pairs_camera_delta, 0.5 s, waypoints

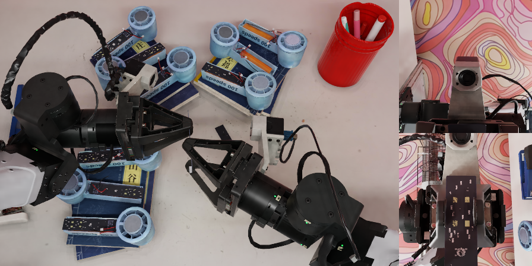R -9 35 539, -85 -47 24, 1 45 89, 73. L -24 -8 560, 100 -1 3, 2 -46 -89, 19. Camera 711, 1 -44 -90

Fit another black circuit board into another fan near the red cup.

R: position x=+0 y=-1 z=-1 rotation rx=+0.0 ry=-0.1 rz=+0.1 grip=-61 | L: position x=+0 y=+0 z=+0 rotation rx=-0.1 ry=+0.1 rz=-0.1 grip=-19
